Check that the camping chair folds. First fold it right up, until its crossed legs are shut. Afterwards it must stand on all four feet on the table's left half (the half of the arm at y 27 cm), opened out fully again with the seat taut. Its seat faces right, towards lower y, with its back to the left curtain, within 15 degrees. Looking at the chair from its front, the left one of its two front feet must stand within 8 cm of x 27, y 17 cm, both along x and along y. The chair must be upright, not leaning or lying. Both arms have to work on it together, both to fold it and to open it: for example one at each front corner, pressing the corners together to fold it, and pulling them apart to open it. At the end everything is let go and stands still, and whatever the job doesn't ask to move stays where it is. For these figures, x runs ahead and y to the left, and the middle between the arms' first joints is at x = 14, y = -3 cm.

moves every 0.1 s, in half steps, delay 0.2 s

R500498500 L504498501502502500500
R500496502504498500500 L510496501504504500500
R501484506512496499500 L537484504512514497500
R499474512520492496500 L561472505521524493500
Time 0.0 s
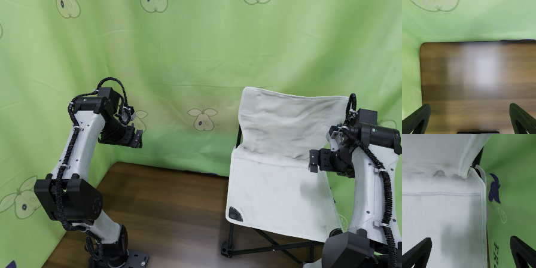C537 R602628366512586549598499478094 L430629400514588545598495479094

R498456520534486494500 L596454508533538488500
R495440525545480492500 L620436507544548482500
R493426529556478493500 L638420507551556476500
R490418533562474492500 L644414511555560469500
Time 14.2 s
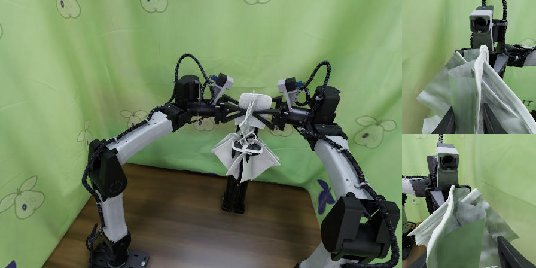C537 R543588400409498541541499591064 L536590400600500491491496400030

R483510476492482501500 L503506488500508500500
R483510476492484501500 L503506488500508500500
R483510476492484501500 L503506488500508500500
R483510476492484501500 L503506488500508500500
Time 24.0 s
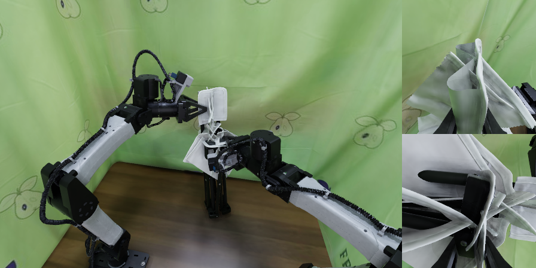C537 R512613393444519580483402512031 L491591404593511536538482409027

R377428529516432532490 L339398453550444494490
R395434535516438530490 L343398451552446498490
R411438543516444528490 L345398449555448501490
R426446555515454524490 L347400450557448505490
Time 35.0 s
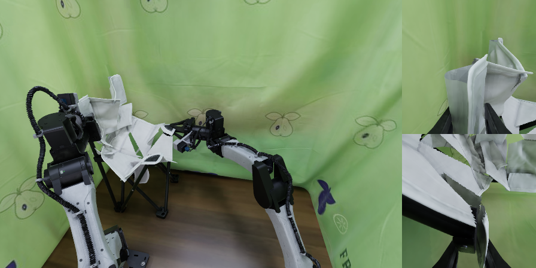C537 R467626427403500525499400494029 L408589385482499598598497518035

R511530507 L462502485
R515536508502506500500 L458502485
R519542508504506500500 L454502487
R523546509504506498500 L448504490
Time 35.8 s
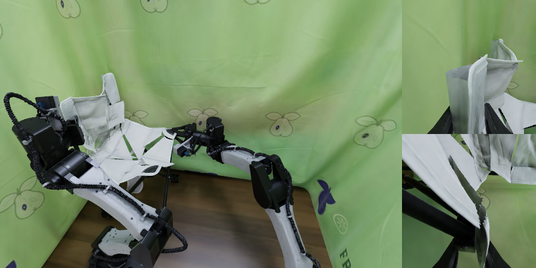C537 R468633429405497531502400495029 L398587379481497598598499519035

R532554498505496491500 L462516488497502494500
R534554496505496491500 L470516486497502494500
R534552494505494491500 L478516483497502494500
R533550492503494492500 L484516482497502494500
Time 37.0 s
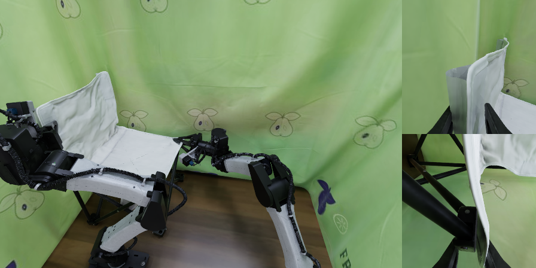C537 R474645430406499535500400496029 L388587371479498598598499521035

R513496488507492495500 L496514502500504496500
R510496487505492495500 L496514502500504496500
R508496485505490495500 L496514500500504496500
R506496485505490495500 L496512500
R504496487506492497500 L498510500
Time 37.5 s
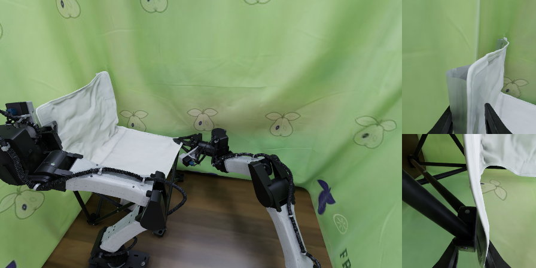C537 R474645429406499535500400496029 L388588371480498598598498520035

R505496489504494498500 L500508500
R505496489504494498500 L500508500
R505496491504494498500 L502506500
R505496491504494498500 L502506500
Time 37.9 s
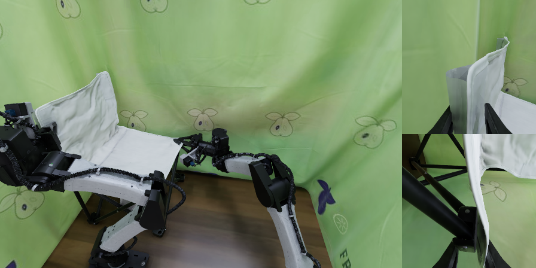C537 R474645429406499534499400496029 L387589371481498598598498519035

R505496491504494498500 L500506500
R505496491504494498500 L500506500
R505496491504494498500 L500506500
R505496491504494498500 L498506500
R503496492504494498500 L498506500
R505496491504494498500 L498506500
R505496491504494498500 L500506500
R496498499504494498500 L502504498
R489500507504494498500 L503502496
R489500507504494498540 L501502496500500496540
R489500507504494498540 L504502498500502496540
R491488511510498501534 L502500500500500496526
R494462513517502506510
R494458515519502508505 L500498498501496494500
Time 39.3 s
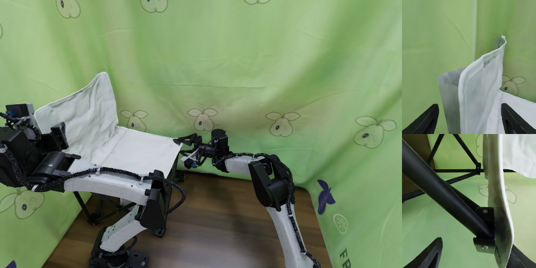C537 R474651428405506530495400503076 L388589371483498599599500517077

R494452515521504509500 L498496498501496494500
R494454515519504508500 L498496498501496494500
R497456510519504508500 L498496498501496494500
R509456505517504508500 L500484498
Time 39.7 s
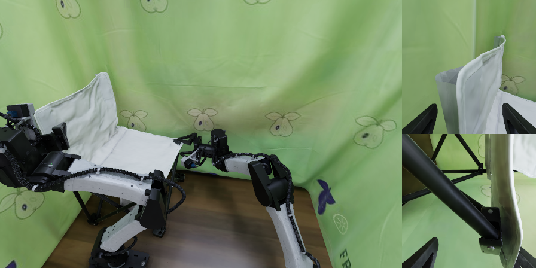C537 R473651429405506530495400502078 L388589371483499599599499517077

R520456498515504508500 L500472498
R550456482515506508500 L498438498500494500500
R580454466515510506500 L490414497500492498500
R602450447511514505500 L477400497500492496500
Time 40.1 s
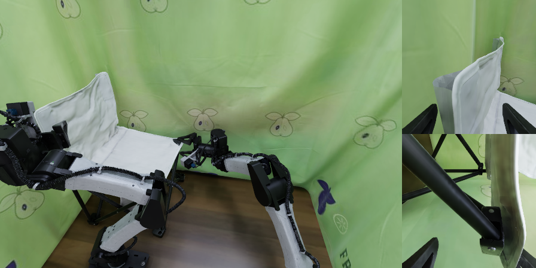C537 R474651429405504530496400500078 L390585371483498599599499517077

R614444442511518505500 L471402495501490492500
R601432437513522506500 L467414496501490490500
R585406435521524509500 L467422496501490488500
R558382451529522510500 L471450497501490488500
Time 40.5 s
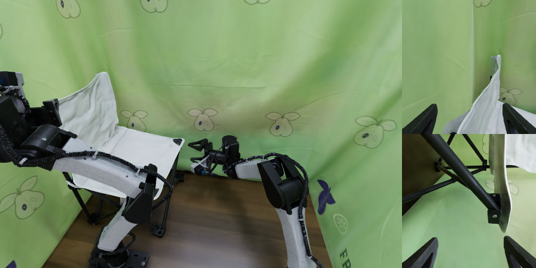C537 R491657420408511539492401509079 L390563371481498598598503519077

R540378467534518512500 L475476497501492488500
R526396485532512512500 L478502499500494486500
R519420490526508511500 L482504498501496490500
R515430490521506509500 L480504498499496494500
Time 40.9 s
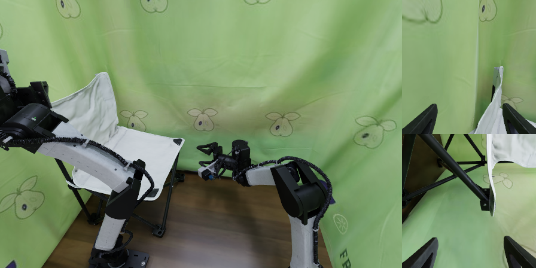C537 R496651415411509544493400505079 L389558371478498598598499521077

R513428490521506509500 L480504498
R515428490521504509500 L480504498
R515428490521504509500 L482504498
R511430489521502509500 L484502500
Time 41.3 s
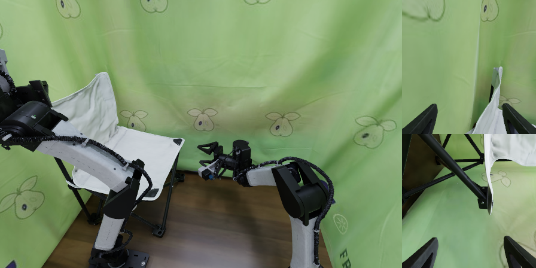C537 R496651416411509546493400505079 L388558371478499598598497522077

R507436491519502508500 L490502499
R503456496513502506500 L496500500
R502484500504500503500
R500506502 L504498501
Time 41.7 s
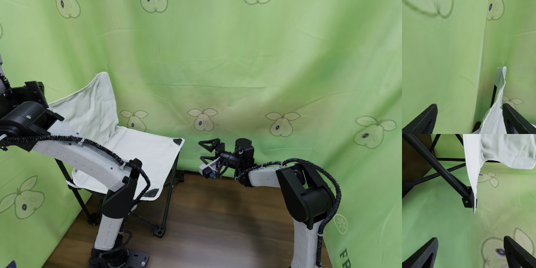C537 R497641414411501546497400495079 L386559370476499597597496524077

R500512502
R500512502
R500512502
R500512502
R500512502
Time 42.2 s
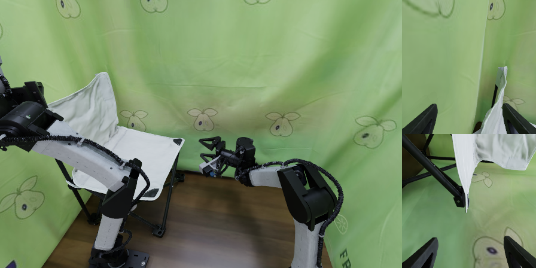C537 R497640414411499546498400494079 L386559370476499597597497524077

R500512502
R500512502
R500512502
R498512502
R498512502
R498510502
R498510502
R498510500
R498510502
R498510500
R498508500
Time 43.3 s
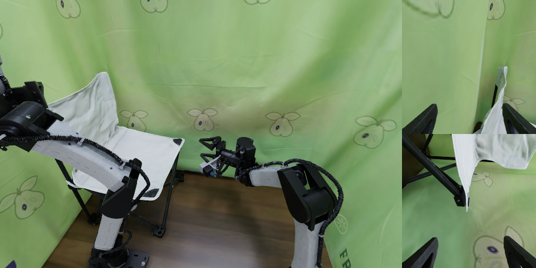C537 R498640414412499547498400494079 L386559370476499597597497524077

hold
hold
hold
hold
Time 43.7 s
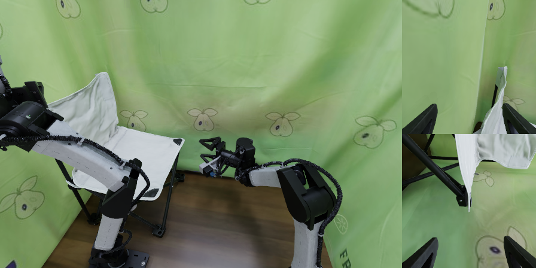C537 R498641414412500547497400495079 L386559370476499597597497524077

done
